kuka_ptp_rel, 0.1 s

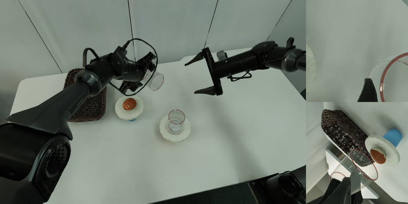R joints -1 100 -65 64 54 21, 389 -142 234, 31 75 -59, -74 -20 -64, 99. L joints -27 108 -84 -26 31 -33, 434 23 237, 45 -50 -74, 24 -73 64, 66. Camera 1 96 711, 55 -13 -83, -22 -98 0

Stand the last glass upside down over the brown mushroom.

R: PTP_REL {A1 0.61, A2 -1.42, A3 1.10, A4 -2.52, A5 -1.29, A6 -0.02}
R: GRIP(99.3)
L: PTP_REL {A1 -0.42, A2 -0.55, A3 0.82, A4 4.48, A5 0.37, A6 -0.97}
L: GRIP(49.7)
